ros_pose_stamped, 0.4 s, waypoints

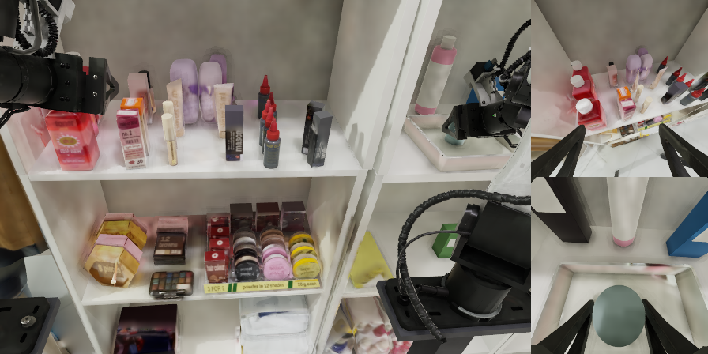R 396 -509 42, 77 6 -64, 8 -100 0, 63. L 262 198 191, 87 -22 -44, -25 -97 0, 94. Camera -257 2 420, 79 -12 -61, -10 -99 5
right_pose: {position: {x: 0.3964, y: -0.5085, z: 0.0415}, orientation: {x: -0.904, y: -0.035, z: -0.425, w: 0.015}}
right_gripper: {position: 0.0629}
left_pose: {position: {x: 0.2621, y: 0.1984, z: 0.1912}, orientation: {x: 0.843, y: -0.108, z: 0.524, w: 0.066}}
left_gripper: {position: 0.0940}

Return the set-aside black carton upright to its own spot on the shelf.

right_pose: {position: {x: 0.3471, y: -0.4983, z: 0.0759}, orientation: {x: -0.910, y: -0.007, z: -0.415, w: 0.007}}
right_gripper: {position: 0.0634}
left_pose: {position: {x: 0.2621, y: 0.1984, z: 0.1913}, orientation: {x: 0.842, y: -0.108, z: 0.524, w: 0.066}}
